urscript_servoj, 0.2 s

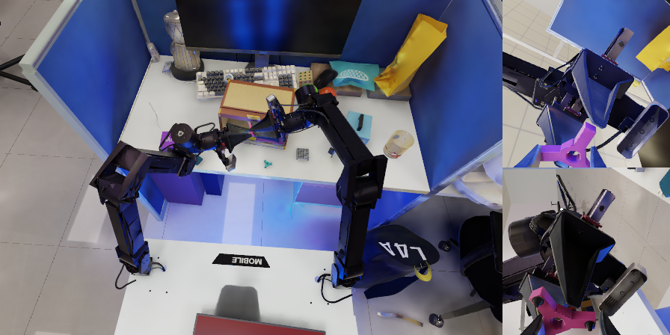R joints 17 118 107 -61 -75 18, 372 -18 237, -20 95 -25, 3 -25 -97, 32. L joints -23 110 52 73 58 134, 361 4 240, 15 -97 18, 84 3 -54, 34. Camera -118 -21 908, 48 1 -88, 6 -100 2
servoj([0.3040, 2.0648, 1.8712, -1.0606, -1.3151, 0.3142]) # right
rq_move(162) # right
servoj([-0.4065, 1.9216, 0.9156, 1.2805, 1.0105, 2.3459]) # left
rq_move(157) # left

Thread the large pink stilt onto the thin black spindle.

servoj([0.3049, 2.0640, 1.8769, -1.0668, -1.3049, 0.3063]) # right
rq_move(125) # right
servoj([-0.4071, 1.9208, 0.9145, 1.2757, 1.0142, 2.3396]) # left
rq_move(189) # left
